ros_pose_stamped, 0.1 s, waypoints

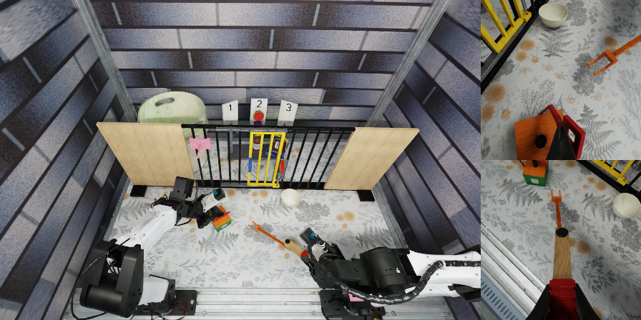R 87 -133 189, 50 40 -77, 66 -75 5, 23. L 266 134 107, 22 -74 -64, -95 -31 3, 0. Camera -128 70 886, 64 -1 -77, 0 -100 1
right_pose: {position: {x: 0.0870, y: -0.1327, z: 0.1893}, orientation: {x: -0.877, y: -0.340, z: -0.324, w: 0.100}}
right_gripper: {position: 0.0230}
left_pose: {position: {x: 0.2655, y: 0.1336, z: 0.1069}, orientation: {x: 0.738, y: -0.526, z: 0.335, w: 0.260}}
left_gripper: {position: 0.0000}

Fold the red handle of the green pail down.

right_pose: {position: {x: 0.0863, y: -0.1326, z: 0.1891}, orientation: {x: -0.878, y: -0.341, z: -0.322, w: 0.095}}
right_gripper: {position: 0.0000}
left_pose: {position: {x: 0.2400, y: 0.1179, z: 0.0723}, orientation: {x: 0.749, y: -0.518, z: 0.334, w: 0.244}}
